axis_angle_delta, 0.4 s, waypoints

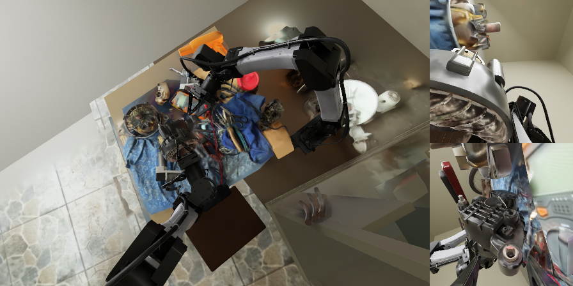R 329 -17 95, -27 89 -38, -10 -42 -90, 52. L 261 88 125, 99 -16 -2, 1 -7 100, 23. Camera 83 76 780, 16 -12 -98, -60 -80 0

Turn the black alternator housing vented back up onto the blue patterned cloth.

right position: -0.9 0.2 -1.2; rotation: -0.87 0.49 -0.01 2.0; gripper: 5.2
left position: 0.3 0.0 -0.6; rotation: -0.96 0.29 -0.03 4.0; gripper: 0.0
